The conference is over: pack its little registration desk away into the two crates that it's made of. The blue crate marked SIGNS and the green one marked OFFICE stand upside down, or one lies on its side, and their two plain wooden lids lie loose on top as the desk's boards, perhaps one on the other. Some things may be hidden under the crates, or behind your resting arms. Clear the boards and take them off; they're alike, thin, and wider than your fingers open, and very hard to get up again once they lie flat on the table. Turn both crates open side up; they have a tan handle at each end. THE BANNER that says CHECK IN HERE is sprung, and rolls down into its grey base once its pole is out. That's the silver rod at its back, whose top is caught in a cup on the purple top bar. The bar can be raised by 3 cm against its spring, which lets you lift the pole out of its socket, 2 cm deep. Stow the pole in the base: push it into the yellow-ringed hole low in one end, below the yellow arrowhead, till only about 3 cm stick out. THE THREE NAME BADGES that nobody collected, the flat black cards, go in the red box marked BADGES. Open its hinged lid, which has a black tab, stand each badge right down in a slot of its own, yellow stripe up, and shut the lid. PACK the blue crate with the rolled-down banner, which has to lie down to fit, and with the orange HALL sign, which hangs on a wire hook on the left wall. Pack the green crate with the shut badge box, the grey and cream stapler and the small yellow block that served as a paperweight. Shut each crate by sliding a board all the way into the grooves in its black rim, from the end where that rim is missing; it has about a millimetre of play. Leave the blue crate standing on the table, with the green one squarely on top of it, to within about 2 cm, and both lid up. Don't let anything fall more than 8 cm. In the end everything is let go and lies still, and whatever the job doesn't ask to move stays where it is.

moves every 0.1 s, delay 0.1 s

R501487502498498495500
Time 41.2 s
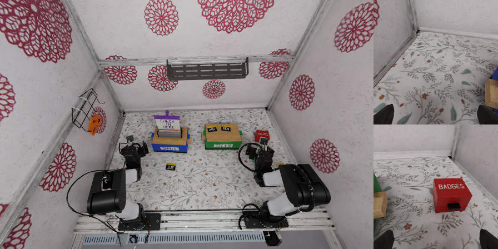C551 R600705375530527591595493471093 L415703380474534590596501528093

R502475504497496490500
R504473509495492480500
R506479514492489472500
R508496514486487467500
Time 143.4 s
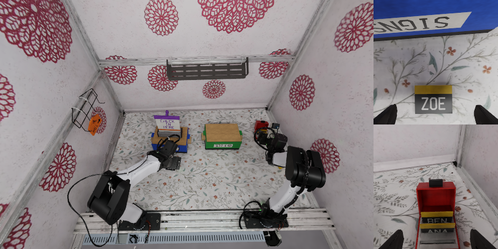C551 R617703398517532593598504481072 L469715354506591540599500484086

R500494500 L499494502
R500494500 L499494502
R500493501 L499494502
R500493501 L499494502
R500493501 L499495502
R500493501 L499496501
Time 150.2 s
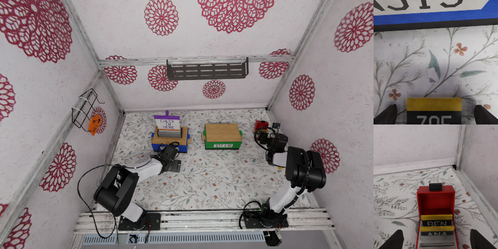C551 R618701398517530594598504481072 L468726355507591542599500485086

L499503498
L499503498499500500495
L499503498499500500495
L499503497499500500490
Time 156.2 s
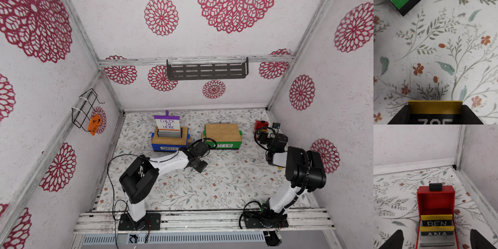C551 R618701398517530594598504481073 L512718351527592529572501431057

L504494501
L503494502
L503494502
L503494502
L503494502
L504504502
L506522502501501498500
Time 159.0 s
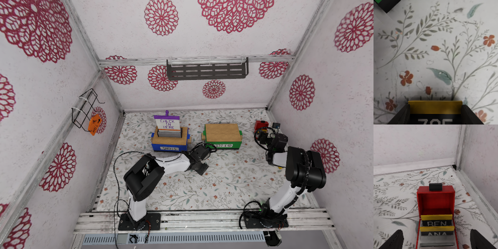C551 R618701398517530594598504481073 L514725351530591530571500430057

hold
hold
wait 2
L500501500500500500516
L500501500500500500516
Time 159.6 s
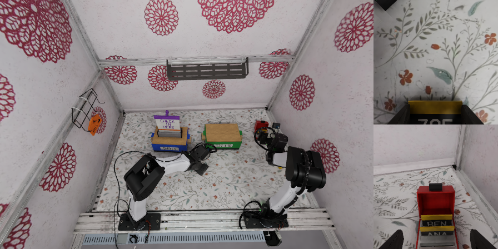C551 R618701398517530594598504481073 L514725351529591530571500430062

L500501500500500500510
hold
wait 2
R499477500 L498488499
R499454500 L497475499
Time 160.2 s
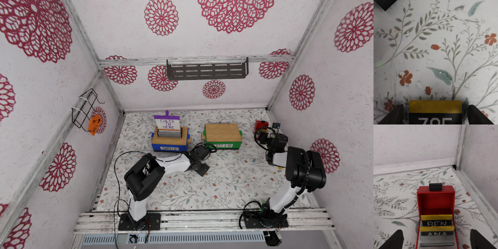C551 R618701397517530594598504481073 L514725351529591530571500430072

R491441497498500502500 L483464501501496499500
R484442495495501503500 L472451504503492498500
R466474485485503509500 L458444506505488496500
R450504477476505514500 L443448506505484497500
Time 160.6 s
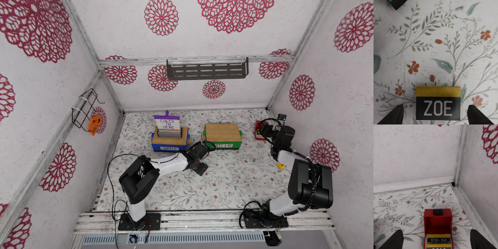C551 R610677396515528595598505482073 L507713351530589533575499434072

R441522471470508517500 L434458504503481500500
R443524466468511518500 L433462502502481501500
R446521463468513517500 L434463502502481501500
R448519461469514517500 L433463500503481500500
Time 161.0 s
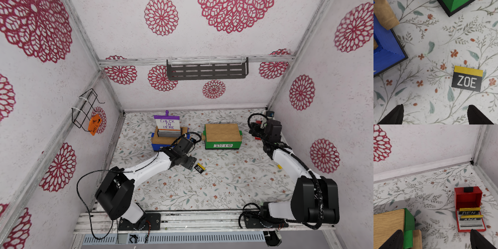C551 R590678390510551586597515480073 L490702354526587541585500447072

R448518459469515516505 L433463499503481500500
R448518457469515515505 L434463498502482500500
R448518457468515514505 L435463498502482501500
R448522457467515513500 L437462498502483501500
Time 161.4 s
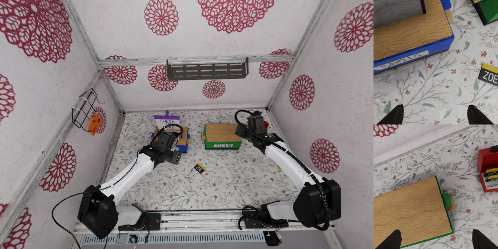C551 R568678381504571570592525470078 L470692355518586548594500465072

R449522456467515512500 L439457499504484500500
R448520456467515512500 L440453499505485499500
R447517455468514512500 L441453498505485499500
R445515455468513512500 L443455497504486499500
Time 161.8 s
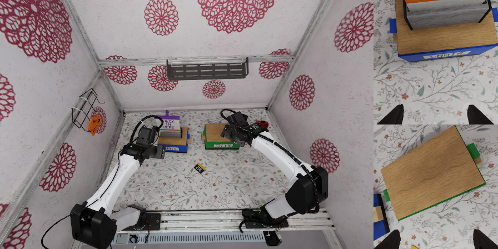C551 R548680372497587549585528456079 L449680358508584554599500485072

R443514454468513512500 L464468495503492499500
R442512455468512512500 L483480493502498500500
R445515456468512511505 L498489492
R448518457469511509505 L501489494
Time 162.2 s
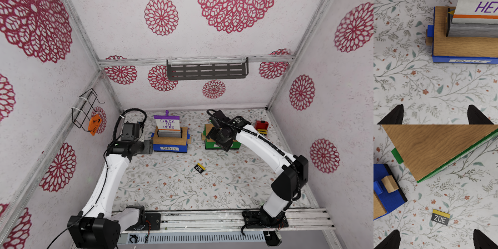C551 R527681362485595527578528444081 L440675358504583555600500493072

R459530462471510505500 L500488496
R467538467474508502500 L500488496
R480553475477507497500 L500487497503500499500
R489563482481506493500 L500487497503500499500
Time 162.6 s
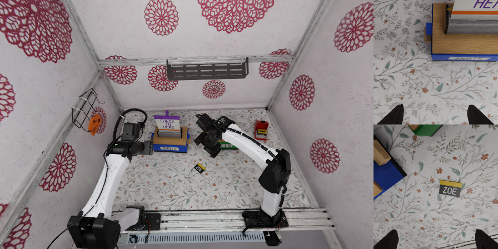C551 R514689355479598506572520434084 L440675357504584554600500492072

R496574487483504490500 L500487497503500499500
R500579490485503488500 L499487497503500500500
R500557492490502491500 L499487498503500500500
R501533493494501494500 L499487498503500500500
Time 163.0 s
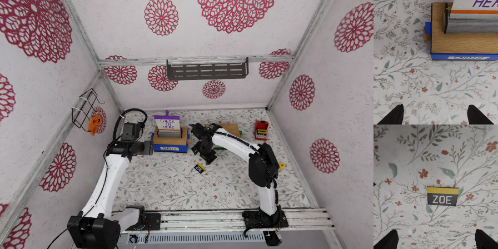C551 R514710353487599493571505430084 L440675357504584554600500492072

R501512493497501496500 L499489499503500500500
R502506493497501497500 L500490498503500500500
R504507491496501496500 L500490499503500500500
R505507490496500495500 L499490499503500500500
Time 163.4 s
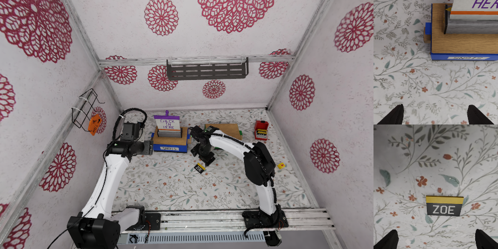C551 R512712354486599494571506430084 L440675357504584554600500492072

R505507490495500495500 L499490499503499500500
R505507490495500495500 L499490499503500500500
R505507490495500495500 L499490499503500500500
R505507489495500495500 L499490499503499500500
R506507490495500495500 L499490499503500500500
R505506490496501495500 L499490499503500500500
R505506491496501495500 L499490499503499500500
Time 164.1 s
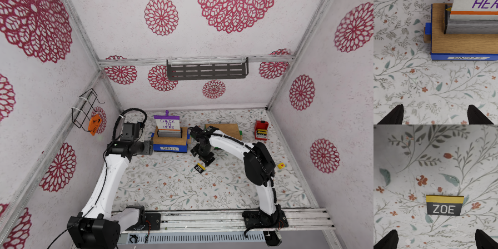C551 R512712353486599494571506430084 L440675357504584554600500492072

R505507491496501495500 L500490499503500500500
R506507492496500495500 L499490499503500500500
R506507492496500495500 L499490499503499500500
R506506492496500495500 L499490499503499500500
R506506492496500495500 L499490499503499500500
R506507492496500495500 L499490499503500500500
R506506493496500496500 L499490499503500500500
R506506493496500496500 L499491499
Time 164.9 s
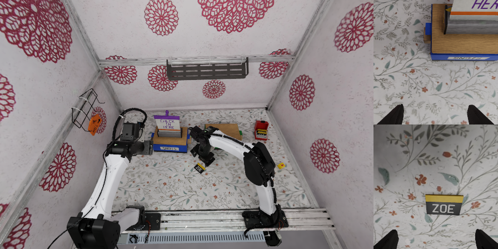C551 R512712353486599494571505430084 L440674357504583555600500492072

R506506493496500496500 L499492499
R506506493496500496500 L499493499
R506506493496501496500 L499493499
R505506493496501496500 L499493499
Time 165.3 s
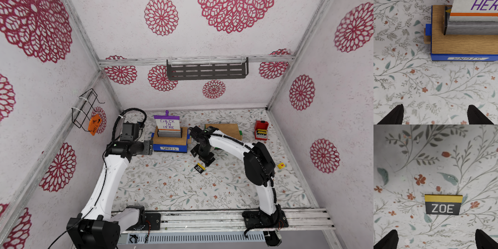C551 R513712352487599493571504430084 L440674357504583555600500492072

R504506495497500497500 L499493499
R503504496498500497500 L499493499
R502504496498500498500 L499494500
R502504497 L500496500
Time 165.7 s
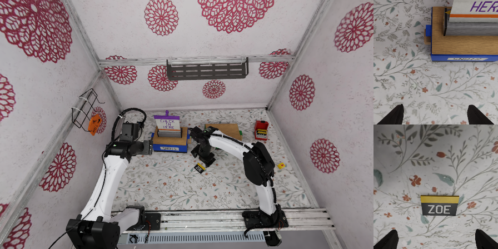C551 R513713352488599492571503429084 L440672356505582557600500492072

R502504497
R502504497
R502504497
R500511497
R498524496498500498500
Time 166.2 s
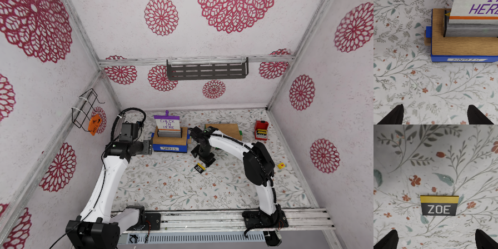C551 R513713352488599492571502429084 L440672356505582557600500492072

R497530496498500498500
R497525496
R497514499
R497504501
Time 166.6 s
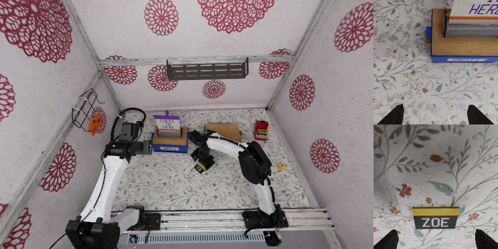C551 R513720351490599489571499430084 L440672356505582557600500492072

R498502501
R499502500
R499502499
R499502499
R499502499
R499502499
R499502499
R500502499
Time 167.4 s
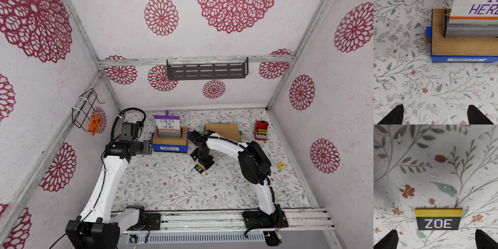C551 R513720351490599490571500430084 L440672356505582557600500492072

R500502499
R501502499
R501502499
R501502499
R501502499
R501502499
R501502499
R501502499
hold
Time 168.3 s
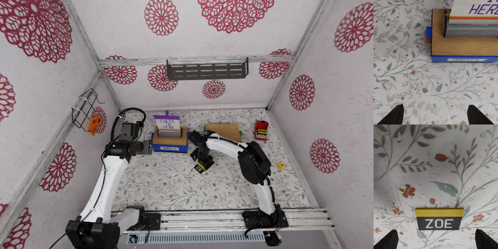C551 R512720351490599490571500429084 L440672356505582557600500492072

hold
R500505500
R500509500
R500511500
R500508501
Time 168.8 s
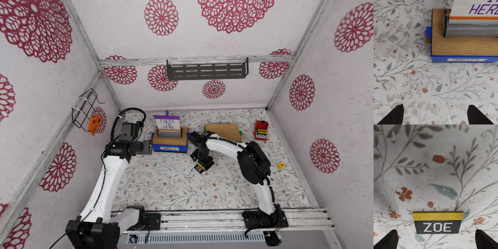C551 R513723350490599489571499429084 L440672356505582557600500492072

R499506502
R498506503
R499507502
R499509501
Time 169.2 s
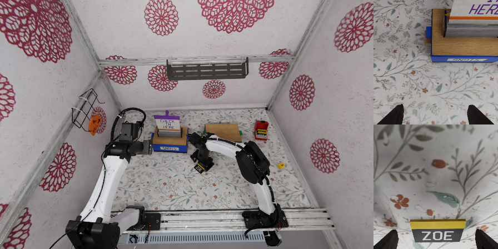C551 R513725351490599489571499429084 L440672356505582557600500492072

R499506501
R499503502
R499502502
R499502502
R499502502
R499502502
R499503502
R499503502
R499503502500500500495
R499502502500500500495
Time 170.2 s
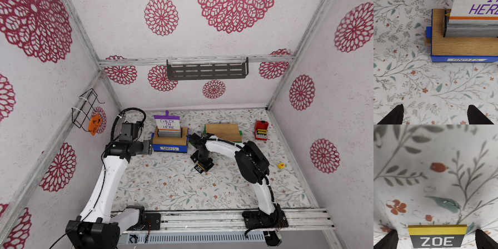C551 R513726351490599489571499429082 L440672356505582557600500492072

R499502501500500500490
R500502500500500500490
R500502500500500499490
R501502500500500499490
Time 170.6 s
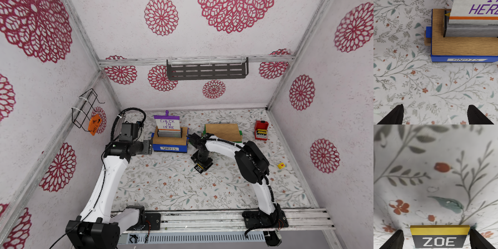C551 R512726351490599490571500429069 L440672356505582557600500492072

R501502500500500499490
R501502500500500499490
R501502500500500499490
R501502501500500499490
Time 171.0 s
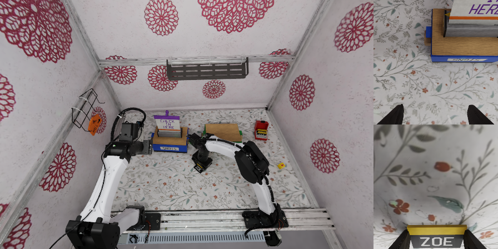C551 R512726351490599490571500429057 L440672356505582557600500492072

R501502501500500499490
R501502500500500499495
R501502500500500499495
R501490500500500499495
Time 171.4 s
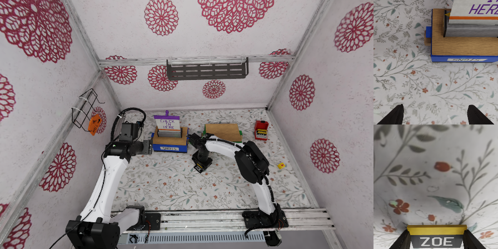C551 R512726351490599490571500429057 L440672356505582557600500492072

R501479500500500499505
R501467500
R500458502
R501450501502500501500
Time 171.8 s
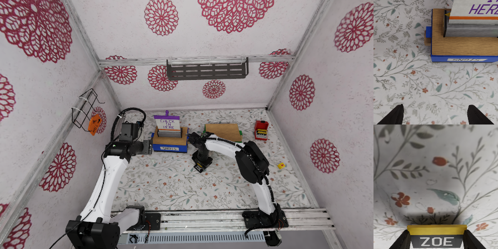C551 R512721351491599489571499429057 L440672356505582557600500492072

R503444499502500502500
R504432498505500504500
R503419499507500507500
R506412501510500508500
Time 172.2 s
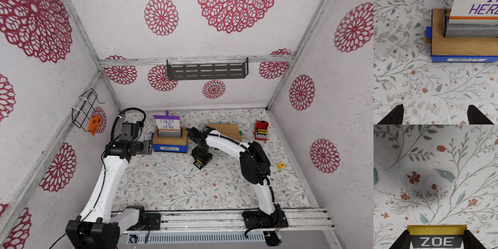C551 R511708351489599491571501429057 L440672356505582557600500492072

R510412501511500508500
R524426504513499505500
R535438508516498501500
R553456517520497495500
